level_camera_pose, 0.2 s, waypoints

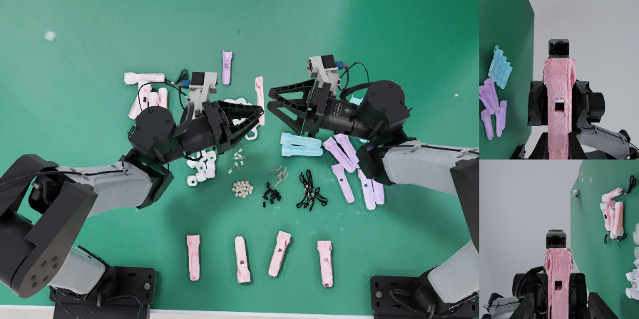R 59 638 311, -96 3 29, 3 100 -3, 48. L 25 635 282, 93 3 36, 1 -100 4, 18. Camera 819, -1 95 30, 100 1 0
R515660328404503529503600497048 L506659321593503536501400504018

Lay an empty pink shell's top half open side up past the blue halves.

R513659329405502531502600498046 L506659321593503536501400504005
